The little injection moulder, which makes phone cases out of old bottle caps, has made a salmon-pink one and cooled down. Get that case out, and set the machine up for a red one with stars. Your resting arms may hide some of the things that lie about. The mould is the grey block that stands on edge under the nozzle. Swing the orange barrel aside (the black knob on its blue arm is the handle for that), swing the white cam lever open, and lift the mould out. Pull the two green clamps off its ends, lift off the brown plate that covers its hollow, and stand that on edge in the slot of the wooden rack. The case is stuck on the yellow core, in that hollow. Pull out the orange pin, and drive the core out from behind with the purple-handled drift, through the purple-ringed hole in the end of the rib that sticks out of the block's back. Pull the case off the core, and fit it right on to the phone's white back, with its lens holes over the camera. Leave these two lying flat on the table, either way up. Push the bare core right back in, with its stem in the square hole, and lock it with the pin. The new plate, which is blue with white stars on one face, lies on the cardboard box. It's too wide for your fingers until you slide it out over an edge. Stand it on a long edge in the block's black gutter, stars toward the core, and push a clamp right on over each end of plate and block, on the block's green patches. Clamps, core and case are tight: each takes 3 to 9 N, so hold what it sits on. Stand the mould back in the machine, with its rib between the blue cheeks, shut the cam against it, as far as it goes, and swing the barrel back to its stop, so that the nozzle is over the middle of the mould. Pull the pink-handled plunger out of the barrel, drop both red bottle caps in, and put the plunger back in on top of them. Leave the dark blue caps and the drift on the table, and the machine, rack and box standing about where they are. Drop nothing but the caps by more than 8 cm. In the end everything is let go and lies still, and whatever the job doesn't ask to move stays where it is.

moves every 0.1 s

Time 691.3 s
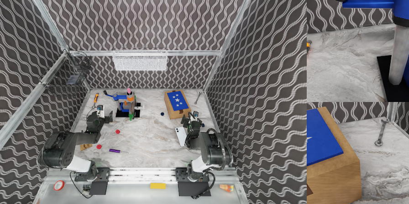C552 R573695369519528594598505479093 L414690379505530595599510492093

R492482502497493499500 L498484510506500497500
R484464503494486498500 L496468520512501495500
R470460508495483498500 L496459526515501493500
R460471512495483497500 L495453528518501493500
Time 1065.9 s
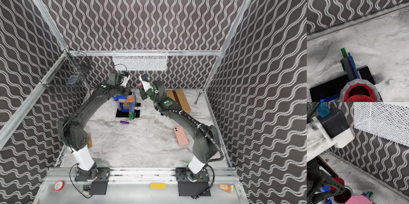C552 R479632388435519574575500566022 L460656399530570565592498460031

L502531509497499502500
L502523509
L502522508
L501522508497499501500
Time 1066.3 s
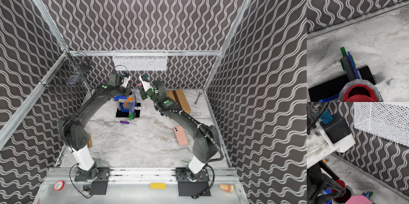C552 R479632388435519574575500566022 L460658400530570565592498460031

L501523508497499501500
L501520506497499501515
L500514503498499501515
L499505500499499501511
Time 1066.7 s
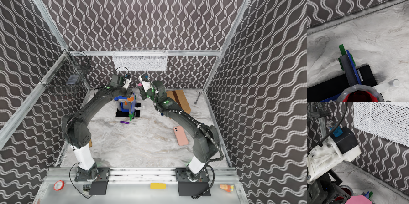C552 R479632388435519574575500566022 L461663401529572563592498460045

L499500500
hold
hold
L497488492501500500500
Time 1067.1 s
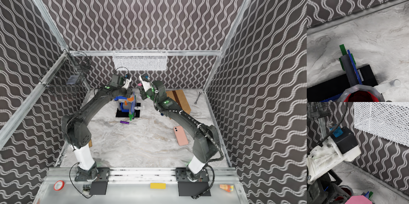C552 R479632388435519574575500566022 L460663401528572563592498461045

L494475484502500499500
L491463476503500499500
L491462476503500499500
L490474473508500496500
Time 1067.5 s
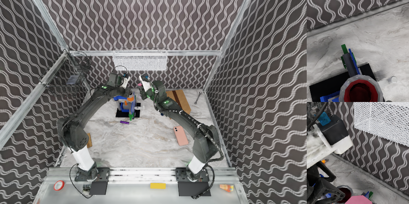C552 R479632388435519574575500566022 L459657398529570565592499461045

L489493471512500495500
R487501507 L488505468515500494500
R474503515 L490495474521500491500
R471503519 L494479485524500490500
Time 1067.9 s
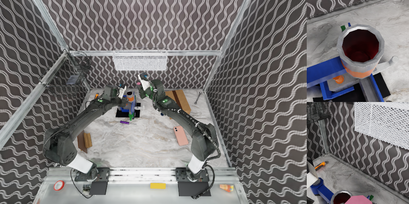C552 R477631390435518574575500566022 L454666386530567567592499461045

R466507521 L495473486526500489500
R465507521 L495473485528500489500
R471504519 L494478485524500490500
R471505519 L494478485523500490500
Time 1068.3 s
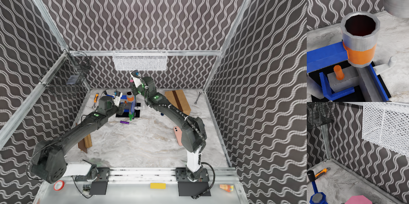C552 R464632397434516574574499567022 L451667378535550579592499460045

R473508517 L496475487523500490500
R474507518498502499490 L495478485522500491500
R479510513497501499490 L496477489519500492500
R488512508497501499490 L497477491518500493500
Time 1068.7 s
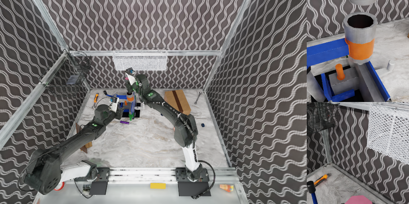C552 R457631401434515574574499567022 L449668373537537585592499460045

R495511504497502499490 L497478491516500493500
R498508502497502499490 L497482490515501494500
R498507502497502499490 L498482491513501495500
R497507501497501499490 L498482493512501495500
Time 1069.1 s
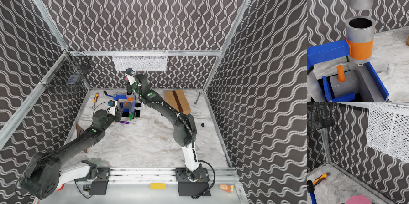C552 R457632402435516574575499566022 L447668370538528588592499461045

R497507501 L498482493512501496500
R497507501 L498484492511501496500
R498507501 L498485491511501496500
R499505501 L499484494509501496500
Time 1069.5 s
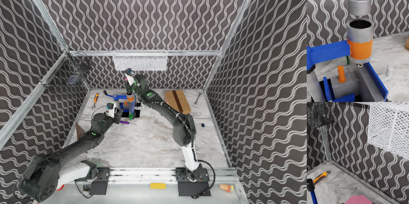C552 R456634402435518574575500566022 L446669368539522589592499460045

L500483497508501497500
R500498500 L501483499506501498500
R500496500 L501485499505500498500
R500497500 L501487498505501498500
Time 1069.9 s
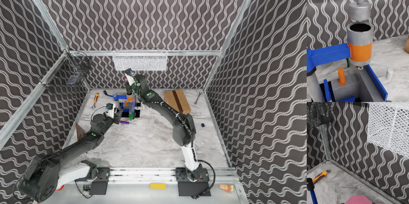C552 R456634402435518574575500566022 L446667368539520590592499460045

L501487498505501498500
L501488498504501498500
L501494499
hold
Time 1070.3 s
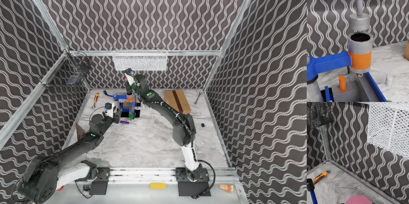C552 R456634402435518574575500566022 L446664368539515591592499460045

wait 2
L500502500
L500502500
L500502500
L500502500
L500502500
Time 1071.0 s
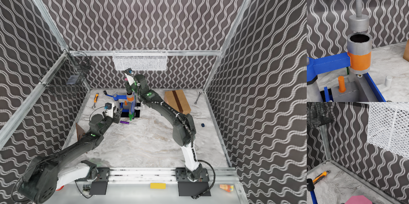C552 R456634402435518574575500566022 L446664367540515591592499460045

L500502500
L501502500
L500502500
L500502500
L500502500
L500502500
L499502500
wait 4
R500505500499500500490
R500509501498500499490
R499512501497500499490
R499517502496500498490
R499516502496500498490
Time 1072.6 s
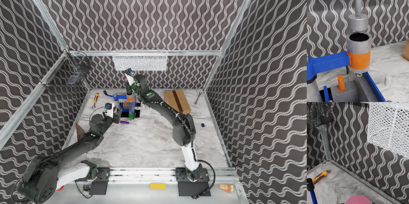C552 R456634402435518574575500566022 L446664367540515590592499460045

R500515501497500498490
R500512501497500499490
R501510500
R501510500
R501510501
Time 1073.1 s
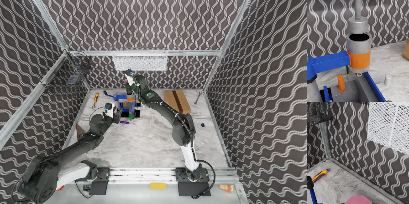C552 R456636403435520574575500566022 L446664367540516590592499460045

R500512501499501500490
R500513501500500501490
R500516501
R500513501502500502490
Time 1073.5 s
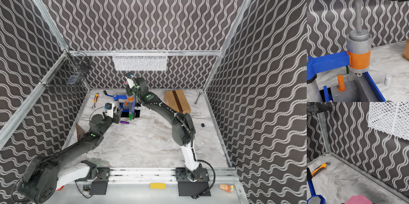C552 R456643403436523573575501566022 L446664367540516590592499460045

R499511500503500502490
R500510499502500502490
R500507499
R501502500
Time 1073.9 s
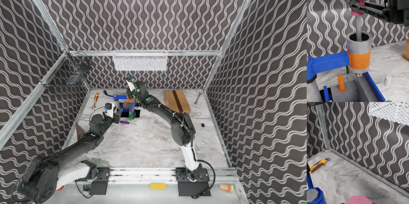C552 R456649402436523573575501566022 L446664367540516590592499460045

R501501500
R501500499
R500501499502501501490
R501502499
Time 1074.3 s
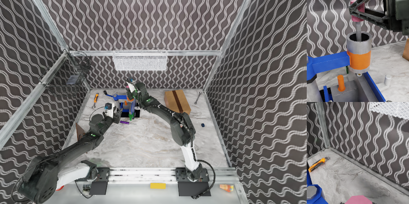C552 R456651402436522573575501566022 L446664367540516590592499460045

R500502499
R500504498
R500504498
R500504498
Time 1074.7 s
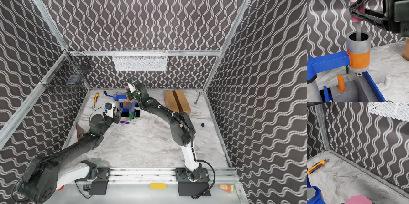C552 R456651403436520574576501565022 L446664367540516590592499460045

R500504498
R500504498
R500504498
R500504497
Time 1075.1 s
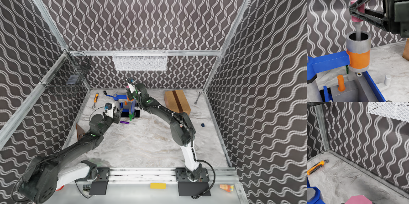C552 R456651403436520574576501565022 L446664367540516590592499460045

R500504497
R500504497
R500504497
R500504497498499498490
R500504497498499498490
R500504497
R500504497
R500504498
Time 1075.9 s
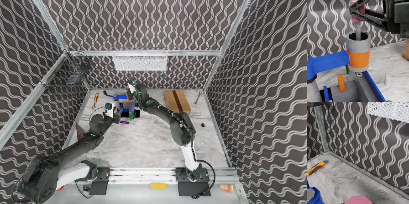C552 R456651403436519575576501565022 L446664367540516590592499460045

R500504498
R500504499
R500504499
R500503500
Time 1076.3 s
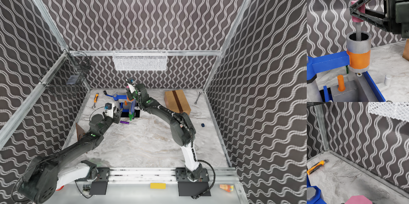C552 R456651402436520574576501565022 L446664367540516590592499460045

R500503500
R500503500
R500503500
R500503501
R500503501
R500503501
R500503501
R500503501
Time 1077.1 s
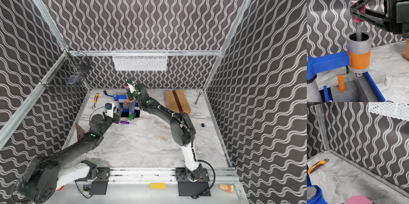C552 R456651402436520574576501565022 L446664367540516590592499460045

R500503501
R500503501499500500529
R500503501499500500529
R500498502501500501519
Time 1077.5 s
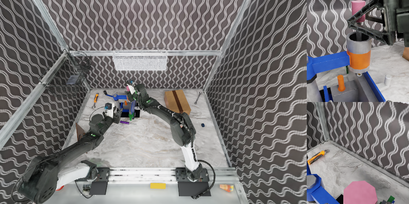C552 R456656401437528572575501566050 L446664367540516590592499460045

R499487504505501504500
R498484505506501505500
R498483505506501505500
R508479494507501505500
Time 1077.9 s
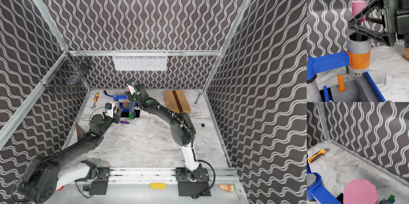C552 R456656401437528572575501566050 L446664367540516590592499460045

R517475483506501505500
R518476481505501504500
R521458477507500506500
R521445477510500508500
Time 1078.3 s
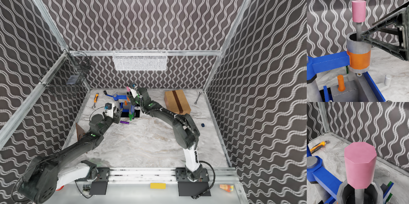C552 R461659395437530572575501566050 L446664367540516590592499460045

R523449475509500507500
R516457483508501506500
R513464487507501505500
R512471488505501504500
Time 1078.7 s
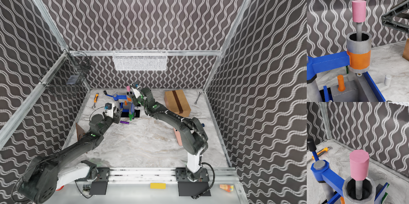C552 R465652390436526573575501566050 L446664367540516590592499460045

R513475487504500503500
R512472487505500504500
R512471488505500504500
R511473489505501504500
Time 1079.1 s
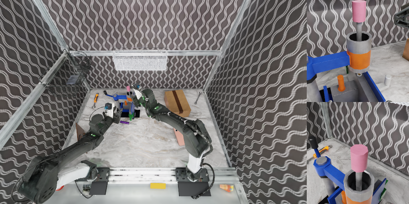C552 R468651387436526573575501566050 L446664367540516590592499460045

R511474490505501504500
R511475490505501504500
R509475491505501504500
R507474493505500504500
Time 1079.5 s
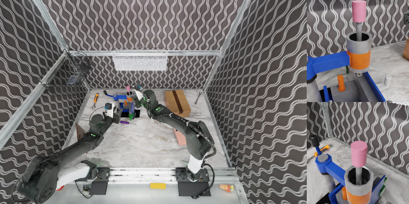C552 R469650385436526573575501566050 L446664367540516590592499460045

R506474495505500504500
R505476496505500503500
R505477496505501503500
R505477496505501503500
R505477496505501503500
